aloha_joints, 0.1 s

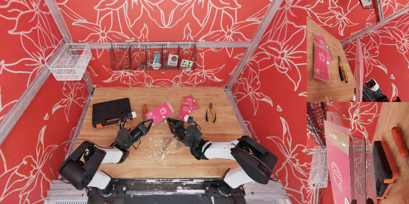R joints 44 89 28 54 8 92, 316 -30 164, 80 58 -11, -10 -4 -99, 11. L joints -30 84 17 69 15 -62, 299 76 184, 70 -71 5, -37 -30 88, 9. Camera -133 58 875, 64 0 -77, 0 -100 -1
[-0.529, 1.462, 0.291, 1.211, 0.267, -1.086, 0.09, 0.767, 1.549, 0.488, 0.939, 0.132, 1.614, 0.12]

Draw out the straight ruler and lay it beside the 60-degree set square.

[-0.530, 1.454, 0.292, 1.195, 0.273, -1.079, 0.05, 0.767, 1.549, 0.488, 0.939, 0.132, 1.614, 0.10]
